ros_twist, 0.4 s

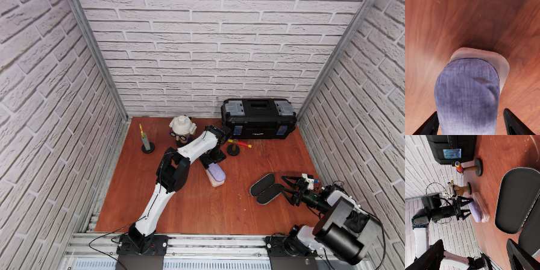R 224 -299 130, 66 70 -28, -27 -14 -95, 77. L 361 14 61, 0 1 -100, 53 -85 -1, 75. Camera -116 73 900, 62 -1 -78, 1 -100 2

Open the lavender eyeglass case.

right_twist: {linear: {x: 0.000, y: 0.000, z: 0.000}, angular: {x: 0.00, y: 0.00, z: 0.00}}
right_gripper: {position: 0.077}
left_twist: {linear: {x: -0.002, y: -0.002, z: 0.003}, angular: {x: 0.00, y: 0.00, z: 0.00}}
left_gripper: {position: 0.074}
